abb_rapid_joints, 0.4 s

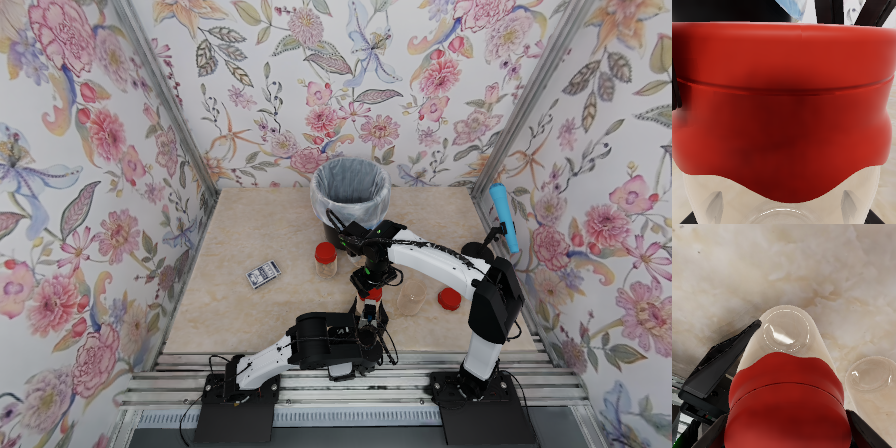R joints 48 105 90 -75 -1 16, 226 -51 134, 0 1 -100, 53 -85 -1, 66. L joints -81 136 44 86 -73 -6, 221 -49 47, 99 -13 -2, -13 -99 0, 72. Camera -141 49 872, 63 0 -77, -1 -100 0
T_ROB_R: MoveAbsJ [47.5,104.5,89.9,-74.9,-0.8,15.7], vmax, fine, tool0;
T_ROB_R: g_MoveTo 66.2;
T_ROB_L: MoveAbsJ [-80.7,136.1,44.3,85.6,-72.6,-5.9], vmax, fine, tool0;
T_ROB_L: g_MoveTo 71.5;

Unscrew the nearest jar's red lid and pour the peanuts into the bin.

T_ROB_R: MoveAbsJ [48.0,105.8,89.6,-74.5,-0.4,16.3], vmax, fine, tool0;
T_ROB_R: g_MoveTo 47.7;
T_ROB_L: MoveAbsJ [-80.7,136.0,44.2,84.7,-72.6,-6.7], vmax, fine, tool0;
T_ROB_L: g_MoveTo 51.9;
